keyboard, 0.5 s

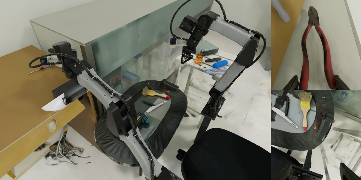R 275 524 845, -28 96 7, 25 0 97, 72. L -326 433 721, -36 25 90, 11 -95 30, 53. Camera 795, 0 67 74, 100 0 0

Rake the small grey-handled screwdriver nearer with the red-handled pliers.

L> a2 f13 k2 l1 x42
